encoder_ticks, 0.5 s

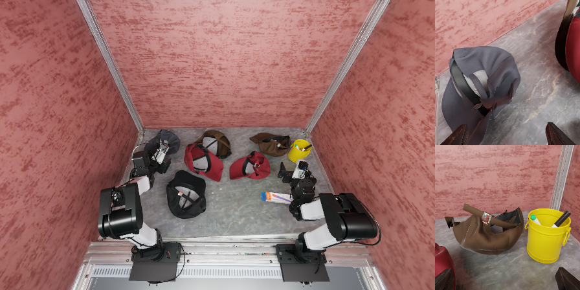R joints 0 89 10 74 6 3, 363 -320 149, 99 -10 -7, -10 -100 -2, 90. L joints 15 90 39 22 23 35, 422 341 126, 87 -19 -46, -37 -86 -34, 70. Camera -117 60 890, 63 -1 -77, 1 -100 1
2050,3057,2165,2892,2116,2085,90,2217,3074,2487,2297,2307,2446,70

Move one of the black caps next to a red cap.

2050,3057,2165,2892,2116,2085,90,2263,3098,2574,2126,2336,2799,60
